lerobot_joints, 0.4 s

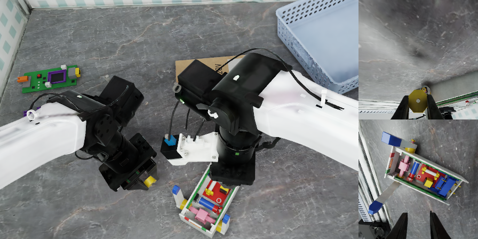R joints 52 107 91 -76 -8 -35, 196 -19 133, -13 7 -99, 99 -6 -13, 30. L joints -26 90 52 -50 21 -67, 206 137 62, -13 -34 -93, 68 -72 17, 23. Camera -1 5 713, 47 11 -88, 6 -99 -9
{"right_j1.pos": 51.9, "right_j2.pos": 107.1, "right_j3.pos": 91.4, "right_j4.pos": -75.5, "right_j5.pos": -8.3, "right_j6.pos": -34.7, "right_grip.pos": 33, "left_j1.pos": -26.2, "left_j2.pos": 90.0, "left_j3.pos": 52.0, "left_j4.pos": -50.2, "left_j5.pos": 21.2, "left_j6.pos": -66.5, "left_grip.pos": 25}

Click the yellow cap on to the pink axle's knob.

{"right_j1.pos": 53.6, "right_j2.pos": 102.9, "right_j3.pos": 88.3, "right_j4.pos": -76.3, "right_j5.pos": -11.8, "right_j6.pos": -57.4, "right_grip.pos": 33, "left_j1.pos": -29.9, "left_j2.pos": 94.2, "left_j3.pos": 54.2, "left_j4.pos": -49.8, "left_j5.pos": 29.1, "left_j6.pos": -88.2, "left_grip.pos": 14}
